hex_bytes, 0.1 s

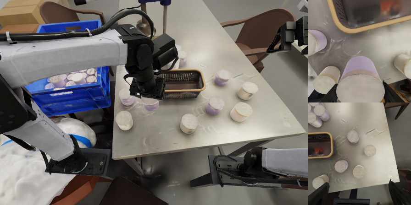R 365 250 332, 2 88 47, 100 1 -6, 92. L -28 419 302, 8 99 15, 98 -4 -22, 66. Camera 562, -2 83 55, 100 3 0

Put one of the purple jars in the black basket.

8008008008008008000008D383D7F781A8087A4657
